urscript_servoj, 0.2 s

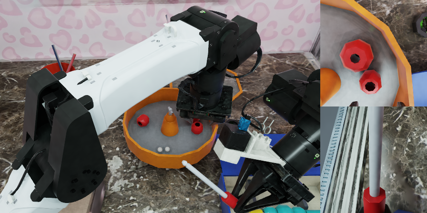R joints 20 79 52 -70 -49 -69, 139 -119 137, -33 69 -64, 92 10 -37, 15. L joints -52 145 148 -81 -8 -36, 343 -95 110, 24 -8 -97, -26 -97 2, 36. Camera -56 19 543, 71 -4 -70, -6 -100 0
servoj([0.3572, 1.3827, 0.9082, -1.2136, -0.8593, -1.2114]) # right
rq_move(214) # right
servoj([-0.9082, 2.5225, 2.5757, -1.4088, -0.1402, -0.6307]) # left
rq_move(159) # left

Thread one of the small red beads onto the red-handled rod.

servoj([0.3378, 1.3484, 0.8824, -1.1928, -0.9327, -1.1498]) # right
rq_move(255) # right
servoj([-0.9018, 2.5257, 2.5999, -1.4398, -0.1482, -0.6243]) # left
rq_move(157) # left
